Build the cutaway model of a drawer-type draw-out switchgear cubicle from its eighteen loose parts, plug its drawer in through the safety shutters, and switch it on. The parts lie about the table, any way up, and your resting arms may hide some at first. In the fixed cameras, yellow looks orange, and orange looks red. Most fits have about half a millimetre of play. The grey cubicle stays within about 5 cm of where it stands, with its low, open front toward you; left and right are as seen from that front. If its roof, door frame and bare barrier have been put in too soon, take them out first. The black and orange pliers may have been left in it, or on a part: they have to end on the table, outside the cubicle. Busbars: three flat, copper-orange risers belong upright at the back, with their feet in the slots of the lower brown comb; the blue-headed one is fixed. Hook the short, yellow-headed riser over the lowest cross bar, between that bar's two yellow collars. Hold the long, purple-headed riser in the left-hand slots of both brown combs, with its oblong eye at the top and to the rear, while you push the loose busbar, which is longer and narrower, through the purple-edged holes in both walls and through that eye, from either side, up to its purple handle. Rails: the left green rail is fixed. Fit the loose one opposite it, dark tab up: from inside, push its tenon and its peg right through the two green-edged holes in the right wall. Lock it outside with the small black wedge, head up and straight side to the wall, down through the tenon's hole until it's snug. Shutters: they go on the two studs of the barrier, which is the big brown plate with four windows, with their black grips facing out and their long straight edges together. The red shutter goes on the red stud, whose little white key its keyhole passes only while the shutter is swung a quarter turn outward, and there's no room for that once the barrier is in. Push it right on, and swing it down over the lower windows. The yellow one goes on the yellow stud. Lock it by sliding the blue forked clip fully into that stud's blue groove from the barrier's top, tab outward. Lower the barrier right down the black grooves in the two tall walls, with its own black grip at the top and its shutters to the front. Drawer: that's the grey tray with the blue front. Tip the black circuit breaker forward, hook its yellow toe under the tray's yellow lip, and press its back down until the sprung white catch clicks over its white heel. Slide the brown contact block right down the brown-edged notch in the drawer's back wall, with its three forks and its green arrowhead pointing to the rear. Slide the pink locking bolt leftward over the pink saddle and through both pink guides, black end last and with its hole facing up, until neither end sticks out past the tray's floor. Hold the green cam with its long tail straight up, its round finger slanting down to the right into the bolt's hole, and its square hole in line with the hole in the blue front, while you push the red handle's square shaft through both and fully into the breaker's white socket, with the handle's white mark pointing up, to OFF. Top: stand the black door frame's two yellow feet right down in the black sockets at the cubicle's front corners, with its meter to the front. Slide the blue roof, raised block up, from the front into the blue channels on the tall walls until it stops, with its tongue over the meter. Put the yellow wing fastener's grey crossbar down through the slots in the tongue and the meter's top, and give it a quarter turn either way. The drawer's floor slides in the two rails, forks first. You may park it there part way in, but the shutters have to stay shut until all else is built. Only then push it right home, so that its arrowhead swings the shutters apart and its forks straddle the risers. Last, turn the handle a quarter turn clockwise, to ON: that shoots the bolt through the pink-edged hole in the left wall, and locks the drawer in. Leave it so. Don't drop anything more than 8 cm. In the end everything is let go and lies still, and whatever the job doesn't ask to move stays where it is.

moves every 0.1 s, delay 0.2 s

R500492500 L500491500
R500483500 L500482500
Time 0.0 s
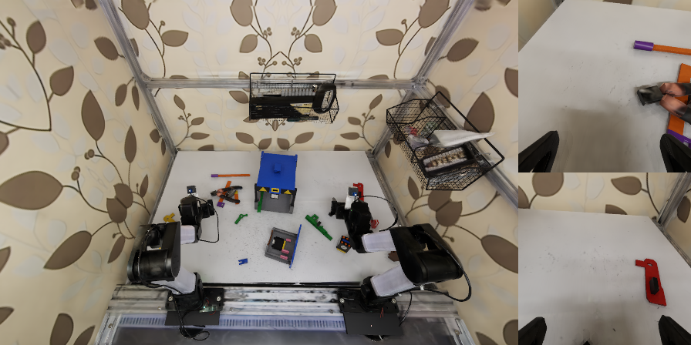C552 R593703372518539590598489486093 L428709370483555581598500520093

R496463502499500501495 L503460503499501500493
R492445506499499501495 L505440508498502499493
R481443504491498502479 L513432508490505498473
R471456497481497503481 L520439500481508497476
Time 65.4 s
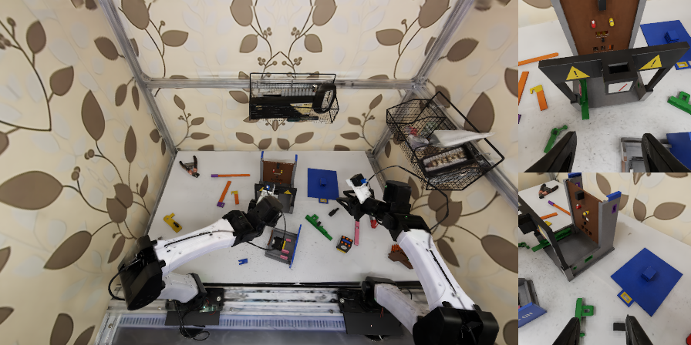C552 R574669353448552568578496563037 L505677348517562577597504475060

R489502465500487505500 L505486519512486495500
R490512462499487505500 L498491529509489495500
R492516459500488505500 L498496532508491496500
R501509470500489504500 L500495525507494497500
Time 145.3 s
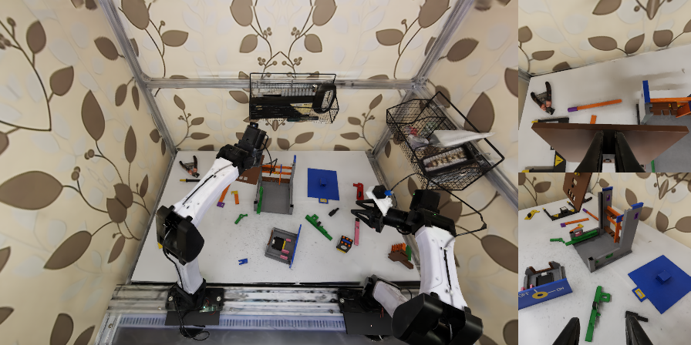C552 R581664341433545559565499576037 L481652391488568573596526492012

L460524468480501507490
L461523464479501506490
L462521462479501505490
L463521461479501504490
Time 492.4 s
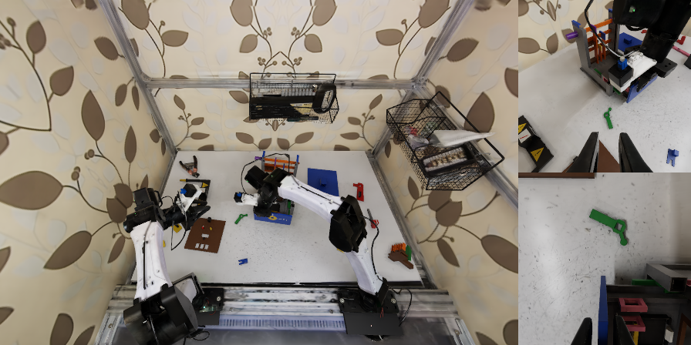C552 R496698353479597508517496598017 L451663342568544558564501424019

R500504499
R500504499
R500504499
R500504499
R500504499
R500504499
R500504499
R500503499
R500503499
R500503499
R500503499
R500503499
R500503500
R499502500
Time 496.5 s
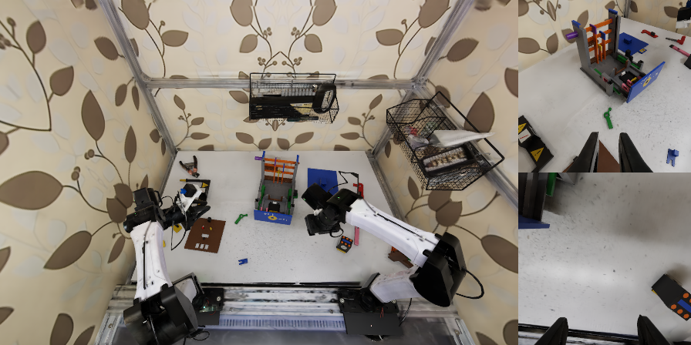C552 R554692333502599514599497510059 L451663342568544558564501424019

R532506492505522498500
R533508491506524498500
R530507492505521498500
R535504496506522498500
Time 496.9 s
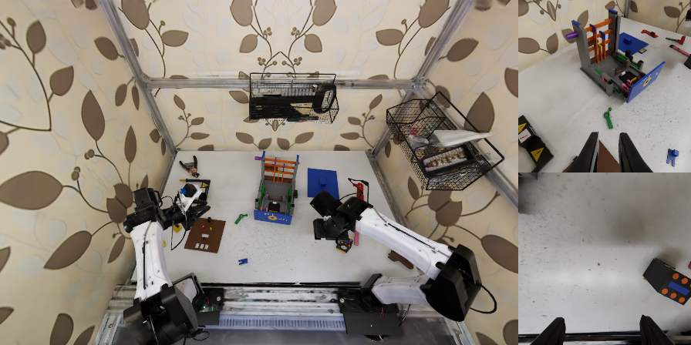C552 R563696328505599515599497490061 L451663342568544558564501424019

R539501500507524498500
R535501501506520497500
R534498503506518496500
R533497505505516496500
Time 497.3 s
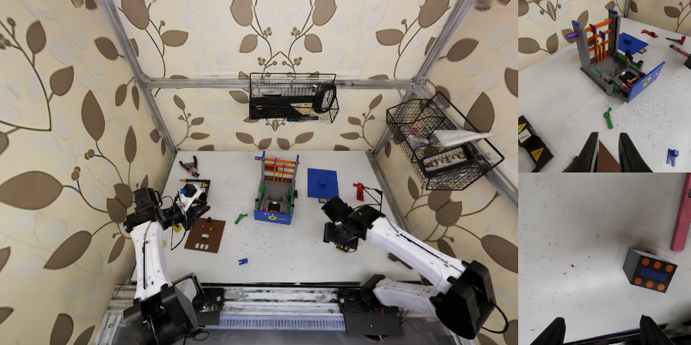C552 R573699325507598516595498470061 L451663342568544558564501424019

R536498505504516496500
R533497503504514496500
R522502504503508495500
R515506503502504495500
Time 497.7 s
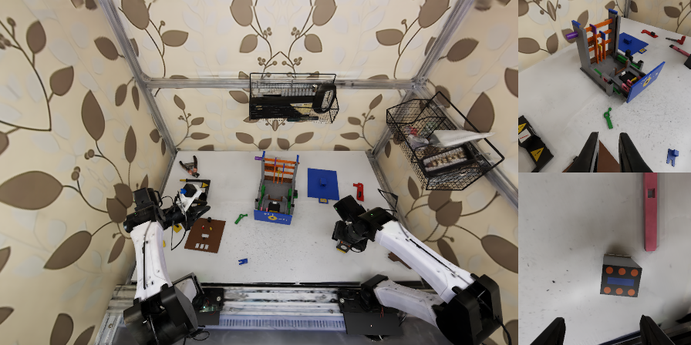C552 R581699326510598517589499455061 L451663342568544558564501424019

R510509504502502495500
R510508506502501496500
R509507507503501496500
R508507507502501496500
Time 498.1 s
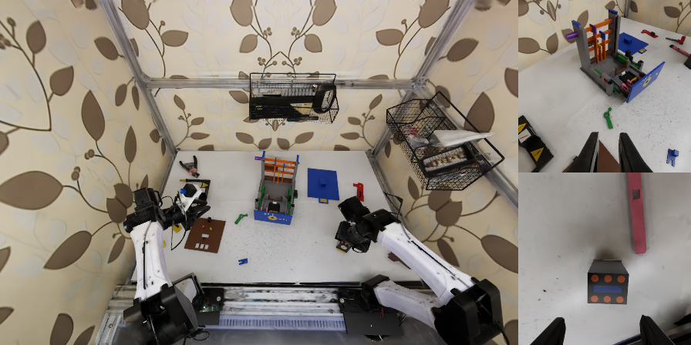C552 R584701326511598517588499453061 L451663342568544558564501424019

R507508506502501496500
R507506506502501496500
R507503505502501496500
R507500504502501496500
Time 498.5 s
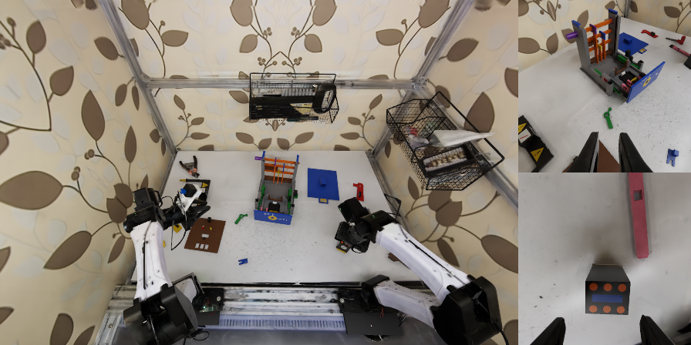C552 R584704327511598517588499452061 L451663342568544558564501424019

R507500503502501496500
R507500502501501496500
R507500502501501496500
R507499502501501496500
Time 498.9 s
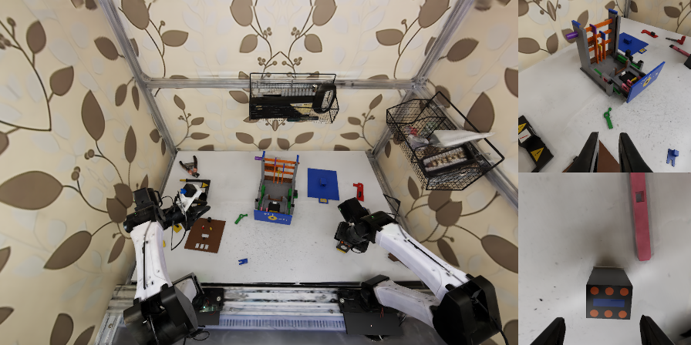C552 R584704328511598518588499452061 L451663342568544558564501424019

R505499502501500497500
R503500501
hold
hold
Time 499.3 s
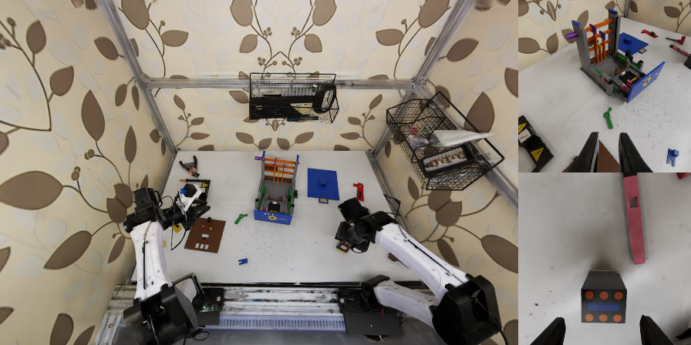C552 R586704328514597519588497452061 L451663342568544558564501424019

hold
hold
R501507502
R502515504
R502520506
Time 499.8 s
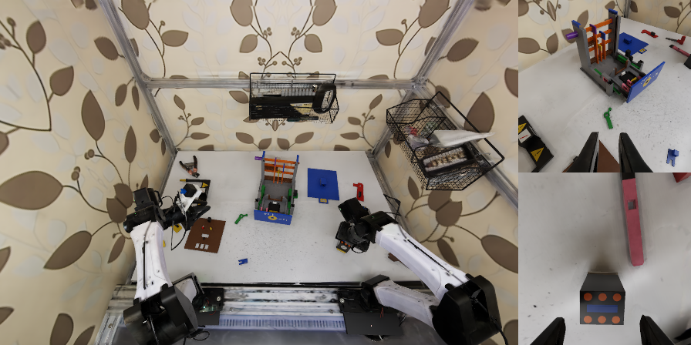C552 R586704328514597519588496452061 L451663342568544558564501424019

R500518507
R499513509
R498510509503500502500
R498509508
